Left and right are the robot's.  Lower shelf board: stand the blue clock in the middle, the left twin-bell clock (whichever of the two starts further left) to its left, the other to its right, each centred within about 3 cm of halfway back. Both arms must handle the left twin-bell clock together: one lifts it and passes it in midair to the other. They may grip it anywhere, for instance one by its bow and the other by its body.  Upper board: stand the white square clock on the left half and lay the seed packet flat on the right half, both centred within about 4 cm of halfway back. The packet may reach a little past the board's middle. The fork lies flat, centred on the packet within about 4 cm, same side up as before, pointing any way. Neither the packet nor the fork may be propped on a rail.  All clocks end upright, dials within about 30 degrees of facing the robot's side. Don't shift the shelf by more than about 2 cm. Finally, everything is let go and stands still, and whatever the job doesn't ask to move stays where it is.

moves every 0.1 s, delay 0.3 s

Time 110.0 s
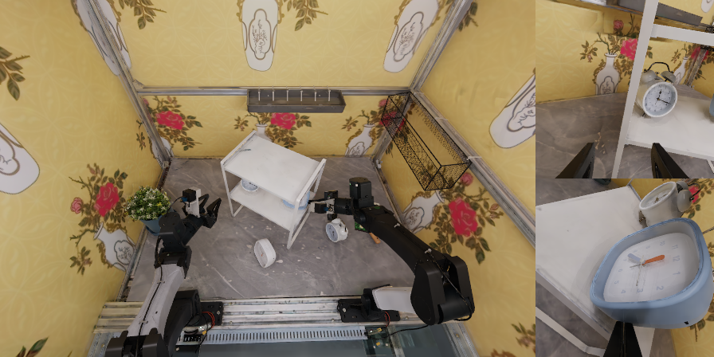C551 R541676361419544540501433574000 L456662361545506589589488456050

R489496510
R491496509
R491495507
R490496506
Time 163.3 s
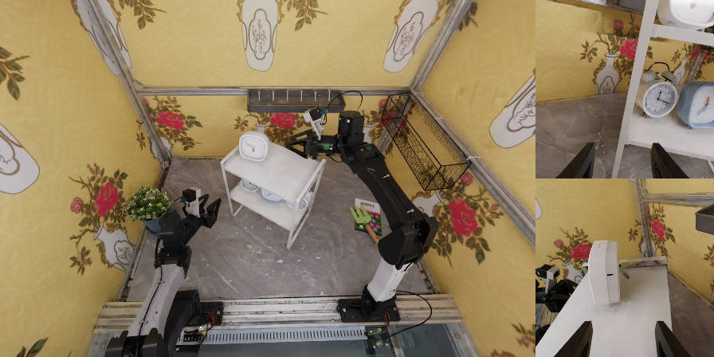C551 R522620387406520527532526591051 L456662361544506589589488456050

R541505489498505498500
R533502490499504498500
R531503488499504498500
R532504486499504498500
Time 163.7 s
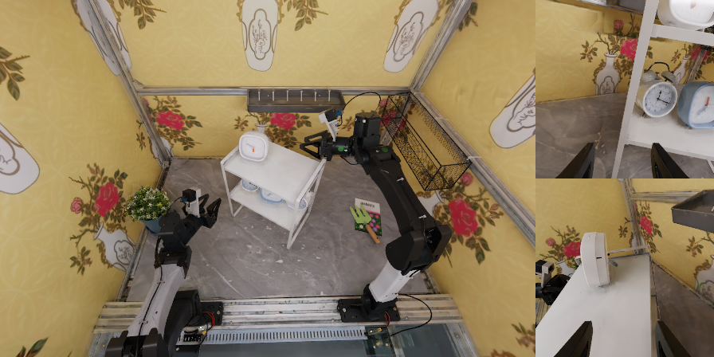C551 R534620387408522534539526588051 L456662361544506589589488456050

R538507485498505498500
R532504488499505499500
R529507486499504498500
R529512484499504498500
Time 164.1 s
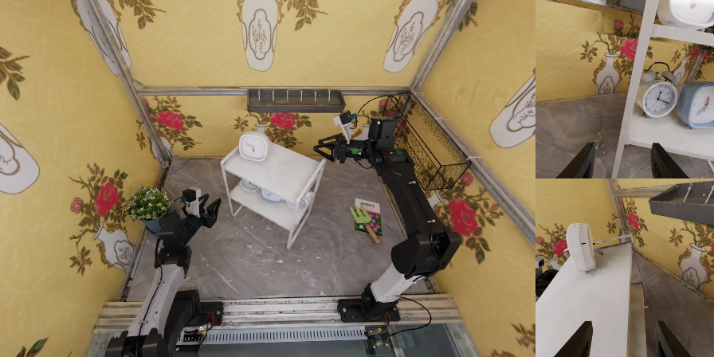C551 R546623387412525540546527585051 L456662361544506589589488456050

R534516483499505497500
R528512485500504498500
R523515483500504497500
R520520481500504496500
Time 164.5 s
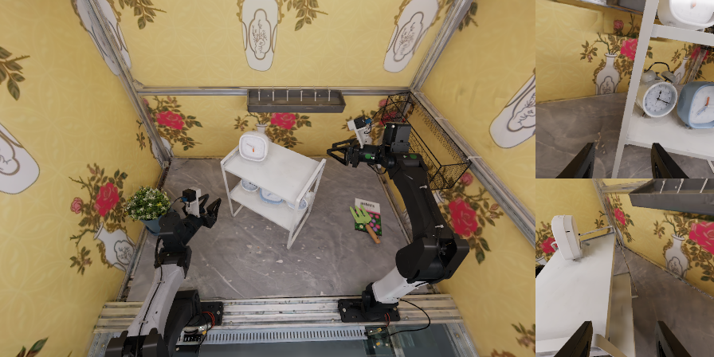C551 R557626386416528546553527580051 L456662361544506589589488456050

R524526479499505495500
R522520484500505496500
R521522485501506495500
R520526484501506494500
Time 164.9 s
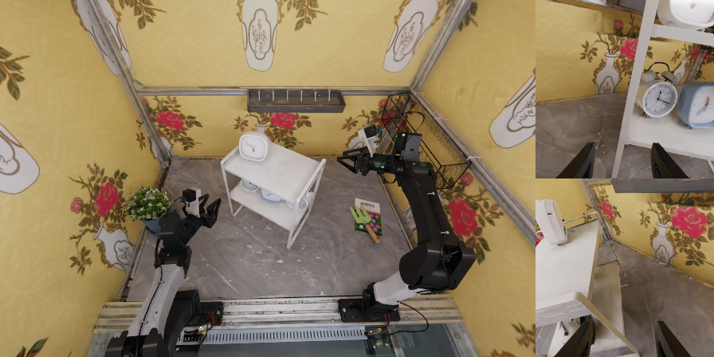C551 R566633383420532551559527576051 L456662361544506589589488456050

R524531482502508493500
R519520487503506493500
R518521487503506493500
R518523487503505493500
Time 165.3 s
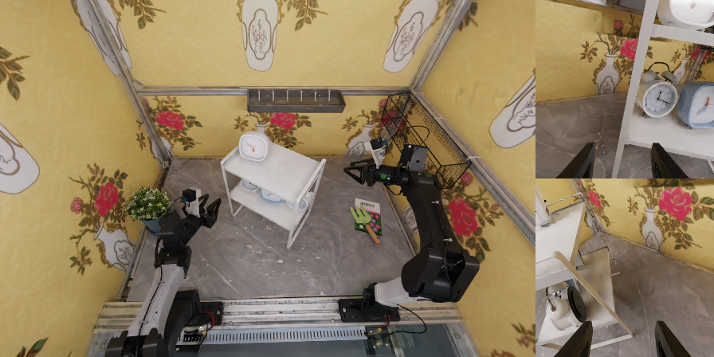C551 R574643379425536556565527571051 L456662361544506589589488456050

R522532483501507493500
R518525487502506494500
R517524487502505493500
R517525486503505493500
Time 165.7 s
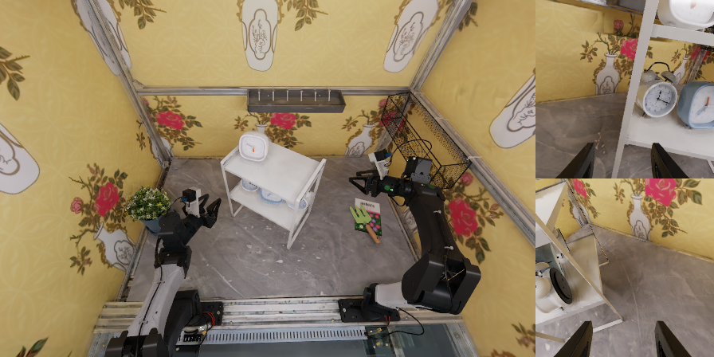C551 R580651376431540560571524566051 L456662361544506589589488456050

R521531483502507492500
R516525486502506493500
R516524487502505493500
R518526487502505493500
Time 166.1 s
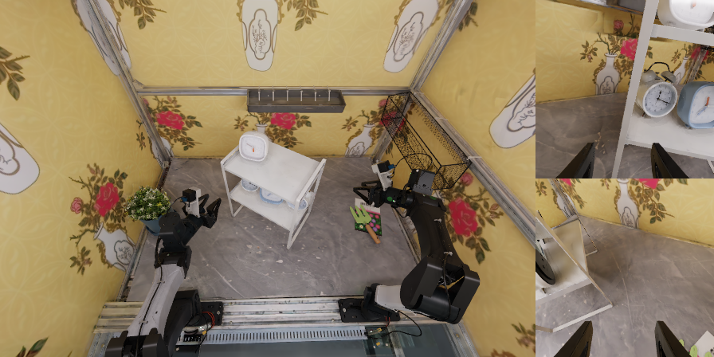C551 R586661372437544564577522561051 L456662361544506589589488456050

R521533483501507492500
R516526486501505493500
R515525486501505493500
R517526487502505492500
